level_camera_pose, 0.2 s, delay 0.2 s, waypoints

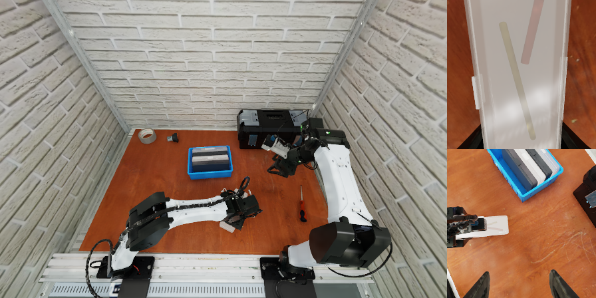R 195 539 357, -49 83 26, 47 0 88, 59. L 40 775 230, 4 98 20, 91 5 -42, 68. Camera 800, 1 78 63, 100 -1 0
R549635339451583526547500588059 L510694308504598520591505458068

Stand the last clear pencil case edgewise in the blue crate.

R549635339451583526547501588060 L504674309493597524585519451028
